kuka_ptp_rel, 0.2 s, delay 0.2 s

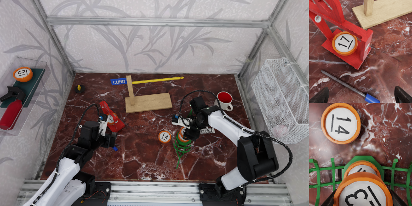R joints 21 90 58 -47 -15 -50, 270 -157 80, 9 31 -95, 95 -30 0, 68. L joints -16 42 26 -28 -1 -2, 240 237 125, 70 -18 -69, -25 -97 0, 87. Camera -146 6 945, 57 0 -82, 2 -100 1

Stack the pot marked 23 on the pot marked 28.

R: PTP_REL {A1 0.00, A2 0.50, A3 -0.88, A4 1.27, A5 -0.01, A6 0.00}
R: GRIP(57.6)
L: GRIP(88.5)
